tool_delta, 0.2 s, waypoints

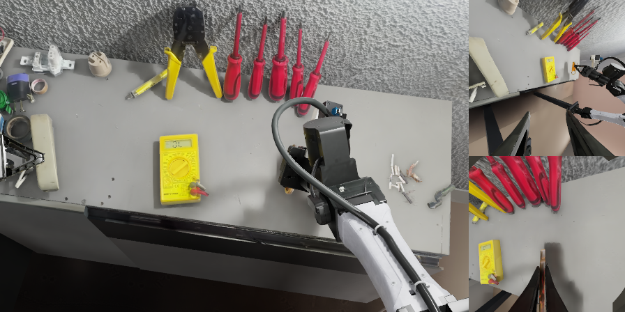R 106 949 321, -21 83 52, 94 32 -13, 7. L -312 829 281, 70 67 24, 70 -71 -7, 50. Camera 1023, 0 94 33, 100 0 0

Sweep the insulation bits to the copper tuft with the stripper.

R477469538524490513493 L500500500500500500501
